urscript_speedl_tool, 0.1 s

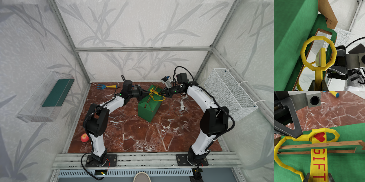R 174 660 539, -81 55 21, 44 33 84, 23. L 87 656 537, 95 22 23, 14 -94 31, 9. Camera 882, 0 76 65, 100 1 0

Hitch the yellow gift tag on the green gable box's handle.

speedl(in_tool([0.020, 0.000, 0.018, 0.00, 0.00, 0.00]), a=5) # right
rq_move(221) # right
speedl(in_tool([0.002, 0.005, 0.001, 0.00, 0.00, 0.00]), a=5) # left
rq_move(255) # left
